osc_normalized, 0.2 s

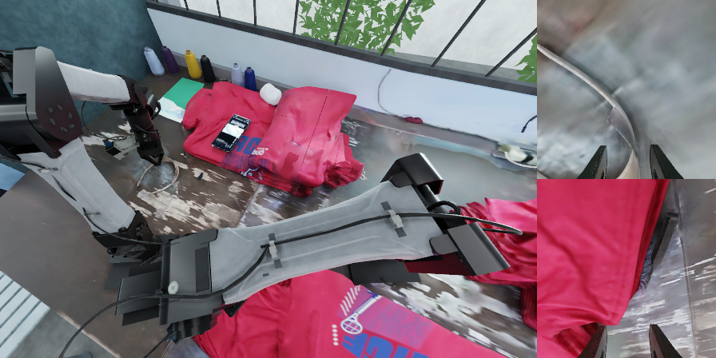R -78 68 108, 0 -2 -100, 69 72 -1, 35. L 299 383 21, -17 15 -97, 91 41 -10, 36. Camera -85 0 563, 49 -2 -87, -2 -100 1

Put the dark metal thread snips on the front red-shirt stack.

[-0.011, 0.112, -0.018, 0.005, 0.009, -0.105, 0.22, 0.000, 0.000, 0.000, 0.000, 0.000, 0.000, 0.25]
